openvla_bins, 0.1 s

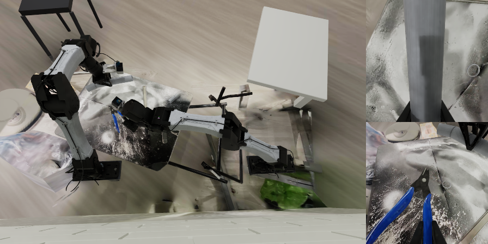R -252 -26 814, -71 -12 70, 49 -79 37, 12. L -368 -199 932, 21 35 91, 20 90 -39, 30. Camera 873, 1 -39 -92

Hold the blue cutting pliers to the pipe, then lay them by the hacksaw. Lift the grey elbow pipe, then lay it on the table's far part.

126 137 128 127 127 123 0 126 120 134 128 127 130 46
